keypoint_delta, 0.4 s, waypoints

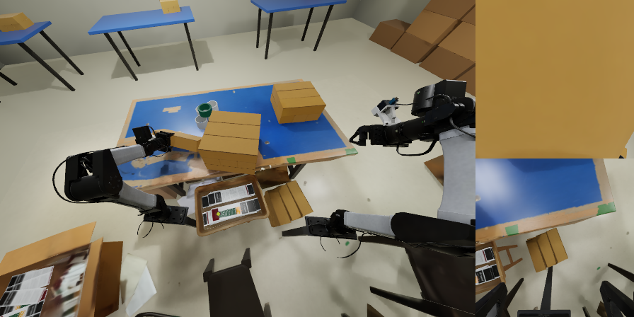R 470 408 322, 2 88 47, 100 1 -7, 95. L -414 611 522, 22 59 77, 18 -81 56, 65. Camera 717, -3 85 52, 100 3 0

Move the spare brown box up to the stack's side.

L514518518483493495501435553
